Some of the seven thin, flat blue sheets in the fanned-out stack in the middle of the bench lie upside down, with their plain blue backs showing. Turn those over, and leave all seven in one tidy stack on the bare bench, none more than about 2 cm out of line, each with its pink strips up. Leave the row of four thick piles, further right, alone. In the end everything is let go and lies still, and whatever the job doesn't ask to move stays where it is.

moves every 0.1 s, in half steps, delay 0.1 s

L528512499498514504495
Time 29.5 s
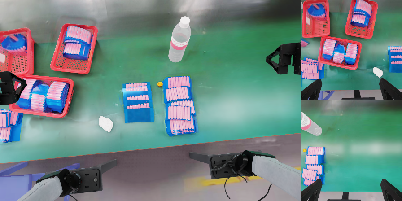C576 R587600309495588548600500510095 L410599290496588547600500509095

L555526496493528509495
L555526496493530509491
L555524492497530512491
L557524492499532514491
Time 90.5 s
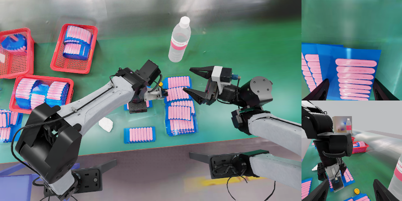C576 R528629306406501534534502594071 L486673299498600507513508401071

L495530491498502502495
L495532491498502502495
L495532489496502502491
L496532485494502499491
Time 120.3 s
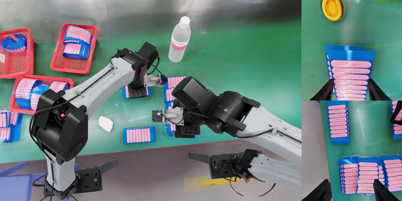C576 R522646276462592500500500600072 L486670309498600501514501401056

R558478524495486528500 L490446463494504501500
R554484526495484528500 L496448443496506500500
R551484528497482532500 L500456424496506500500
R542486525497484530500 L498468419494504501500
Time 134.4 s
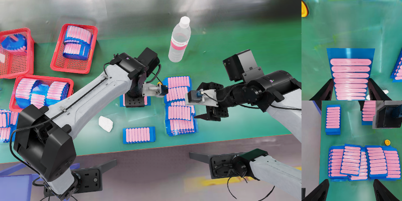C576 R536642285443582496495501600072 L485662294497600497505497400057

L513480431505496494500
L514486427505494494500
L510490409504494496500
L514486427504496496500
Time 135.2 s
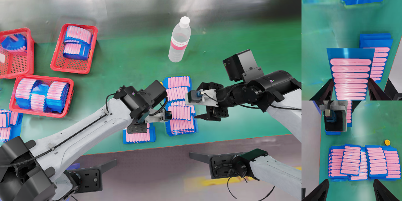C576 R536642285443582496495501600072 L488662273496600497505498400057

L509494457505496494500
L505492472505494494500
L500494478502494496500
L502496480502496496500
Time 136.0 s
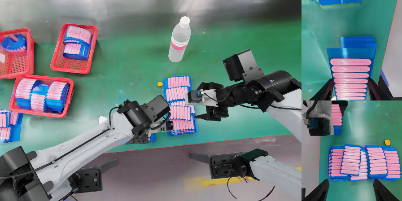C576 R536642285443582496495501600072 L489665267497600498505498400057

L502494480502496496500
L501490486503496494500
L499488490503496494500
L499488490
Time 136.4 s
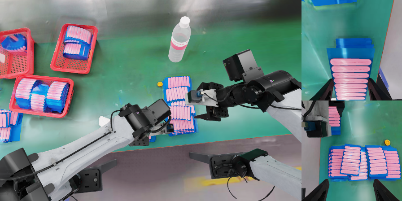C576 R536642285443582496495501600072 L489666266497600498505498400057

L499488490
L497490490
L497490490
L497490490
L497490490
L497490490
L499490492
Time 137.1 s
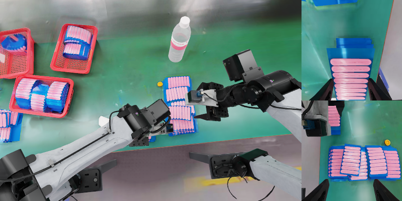C576 R536642285443582496495501600072 L489665265498600499506499400057

L501494494
L501498494
L501502494
L501502494
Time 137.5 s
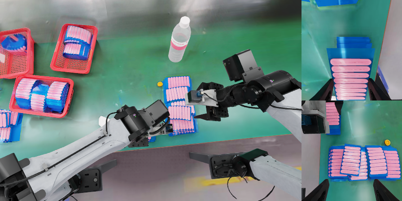C576 R536642285443582496495501600072 L489664265499600500507500400057

L500500496
L500500496
L500500496
L500500496
L500500496
L500500496
L500500496
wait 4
L498520498
L498542498
L500540500
L508530505
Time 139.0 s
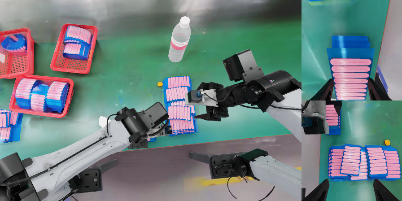C576 R536642285443582496495501600072 L488667263498600499507499400057

L511520507502500498516
L508518505500500500516
L504514502500500502510
L502506502
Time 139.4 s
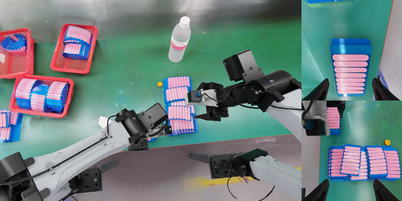C576 R536642285443582496495501600072 L489668264500600500507500400072

L502486502
L502464502
L484428502500500496500
L466400502501500486500
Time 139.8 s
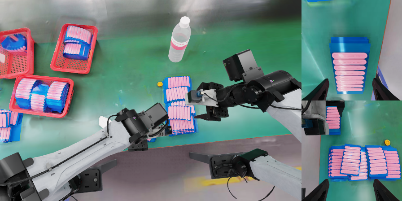C576 R536642285443582496495501600072 L489665264500600499507500400072

L446398500502502478500
L436414501501502476500
L452460495497506488500
L473494491492508499500
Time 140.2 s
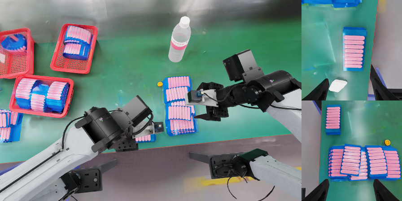C576 R536642285443582496495501600072 L482649265513599504510503400072

L493510493492508503500
L498510498494506503500
L498510500496506502500
L498510502498504504500
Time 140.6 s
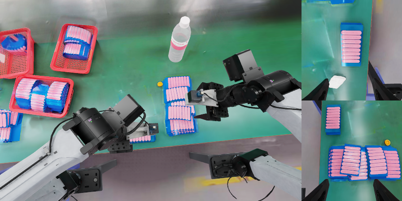C576 R536642285443582496495501600072 L480648263514599502508501400072

L498510504
L500510504
L500510504
L498510504
L498510504
L498510504
L498510504
L498510504
L498510504
L500510504
L500506504
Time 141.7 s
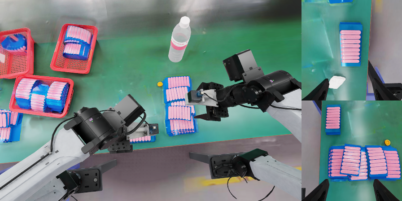C576 R536642285443582496495501600072 L480649263513599500507500400072

L500502504
L500500504
L500500504
L500500504
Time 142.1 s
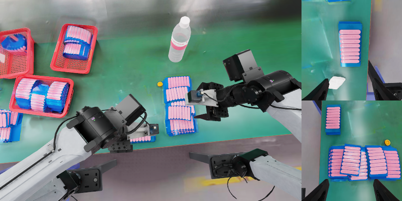C576 R536642285443582496495501600072 L480650263512599500506499400072

L500500504
L500500504
L500500504
L500500504
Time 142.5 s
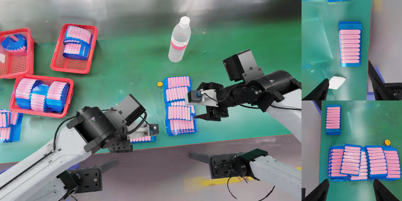C576 R536642285443582496495501600072 L480650263512599500506499400072

hold
hold
hold
hold
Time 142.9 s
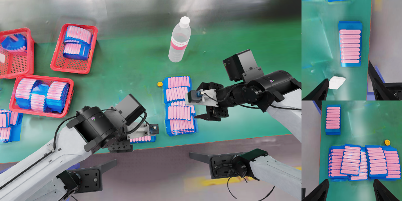C576 R536642285443582496495501600072 L480650263512599500506499400072

hold
hold
hold
hold
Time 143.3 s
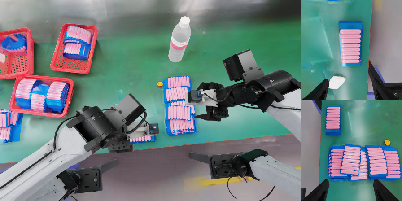C576 R536642285443582496495501600072 L480650263512599500506499400072

done
